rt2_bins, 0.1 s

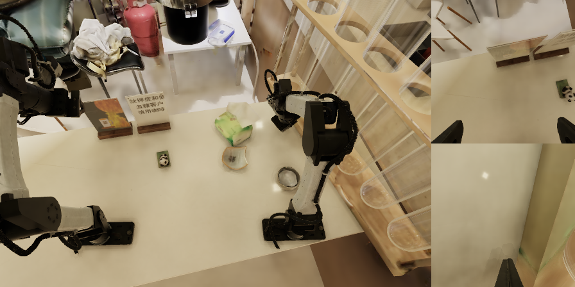R 414 -364 25, 28 -38 -88, 42 -78 47, 0. L 273 358 304, 47 1 -88, 0 -100 -1, 94. Camera -160 -30 841, 51 -3 -86, -3 -100 2

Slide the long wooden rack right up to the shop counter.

0 131 120 130 123 125 125 255 128 128 128 128 128 128 0
